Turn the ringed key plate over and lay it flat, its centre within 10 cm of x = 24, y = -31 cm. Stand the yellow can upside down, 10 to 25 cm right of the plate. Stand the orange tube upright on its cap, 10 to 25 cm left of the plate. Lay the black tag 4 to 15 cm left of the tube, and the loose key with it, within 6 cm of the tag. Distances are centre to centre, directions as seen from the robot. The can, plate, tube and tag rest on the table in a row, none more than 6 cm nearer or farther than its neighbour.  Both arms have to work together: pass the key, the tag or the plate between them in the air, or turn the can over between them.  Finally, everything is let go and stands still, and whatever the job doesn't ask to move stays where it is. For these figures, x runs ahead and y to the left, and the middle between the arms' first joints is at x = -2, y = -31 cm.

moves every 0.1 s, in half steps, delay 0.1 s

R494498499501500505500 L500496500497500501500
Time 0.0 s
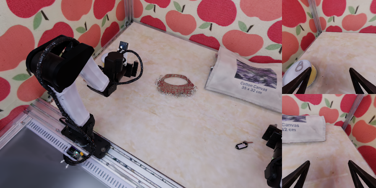C556 R631654315566535567575479437092 L479653405522534591596509473093

R487496499503502511500 L499492502495502504500
R473494498507504525500 L499484506492502507500
R464488498512508535500 L500470512491504508500
R446488497512512551500 L494458518483504513500
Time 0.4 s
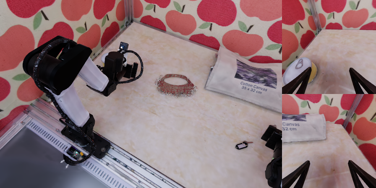C556 R629654314564539566576483437092 L479653404522539589595510472093

R437496494511516562500 L488460516473504519500
R428500489505522572500 L478468510461504524500
R426506485499528578500 L471482502449506528500
R421516477485536582460 L462496494438506531500
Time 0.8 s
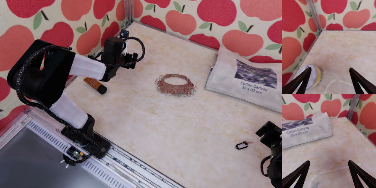C556 R619651314555550566574508433092 L478644408520548585595514470093

R417524468474540582460 L456502488431506532500
R414530457461546577470 L450506483422504531500
R414532448449552572492 L446518478414502529500
R420538442440554560500 L441528471406500527500
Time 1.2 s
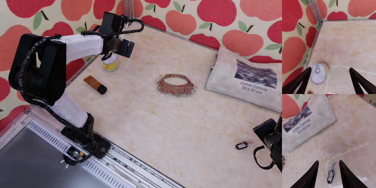C556 R607650314541574554556527422048 L473639413512571569593517466093

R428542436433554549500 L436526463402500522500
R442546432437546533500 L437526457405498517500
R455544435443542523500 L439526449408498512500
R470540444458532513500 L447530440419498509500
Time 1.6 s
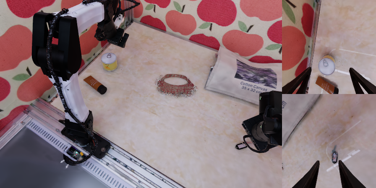C556 R596656311528593524533514407046 L464640417503593537592511463093

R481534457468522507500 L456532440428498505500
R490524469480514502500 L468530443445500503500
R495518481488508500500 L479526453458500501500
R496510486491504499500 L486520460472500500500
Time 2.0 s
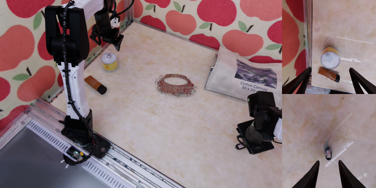C556 R593661307526596509523503403046 L458645415500600509593504463093

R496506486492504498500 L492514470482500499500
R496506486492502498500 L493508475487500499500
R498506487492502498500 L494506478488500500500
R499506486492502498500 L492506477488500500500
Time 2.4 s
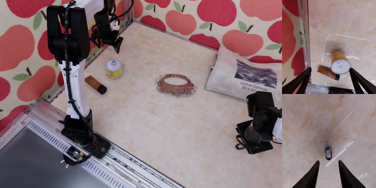C556 R593662307526596509522503402046 L458647413500600505593502462093

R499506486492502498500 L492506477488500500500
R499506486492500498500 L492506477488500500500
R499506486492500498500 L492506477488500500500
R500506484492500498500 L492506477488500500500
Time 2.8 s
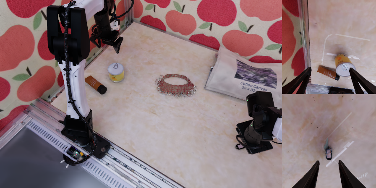C556 R593662307526596509521504402046 L458647413500600505593502462093

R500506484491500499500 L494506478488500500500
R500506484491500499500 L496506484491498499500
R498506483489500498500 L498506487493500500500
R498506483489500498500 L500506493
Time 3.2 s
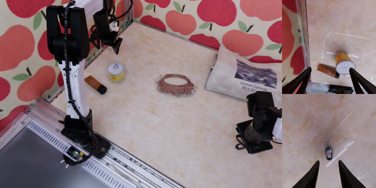C556 R593662307526596509521504402046 L457647411500600502593500462093

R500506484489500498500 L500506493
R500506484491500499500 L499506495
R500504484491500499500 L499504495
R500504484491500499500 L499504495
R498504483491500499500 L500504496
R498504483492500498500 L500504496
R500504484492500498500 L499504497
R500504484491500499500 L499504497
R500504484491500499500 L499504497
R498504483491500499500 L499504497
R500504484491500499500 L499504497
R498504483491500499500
